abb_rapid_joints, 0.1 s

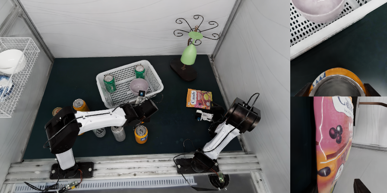R joints -43 113 15 74 -40 -106, 319 -448 28, 95 1 -31, 31 1 95, 43. L joints -64 106 73 -32 -30 -43, 268 -34 93, 61 -11 -78, -21 -98 -3, 65. Camera -151 -40 892, 54 -2 -84, -4 -100 0
T_ROB_R: MoveAbsJ [-42.8,112.9,14.8,74.2,-40.4,-106.3], vmax, fine, tool0;
T_ROB_R: g_MoveTo 43.3;
T_ROB_L: MoveAbsJ [-63.5,105.6,73.1,-31.6,-30.0,-43.3], vmax, fine, tool0;
T_ROB_L: g_MoveTo 65.5;

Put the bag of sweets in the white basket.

T_ROB_R: MoveAbsJ [-41.0,112.2,16.1,71.2,-37.1,-104.0], vmax, fine, tool0;
T_ROB_R: g_MoveTo 44.1;
T_ROB_L: MoveAbsJ [-62.9,105.6,72.4,-30.0,-30.9,-43.9], vmax, fine, tool0;
T_ROB_L: g_MoveTo 50.3;
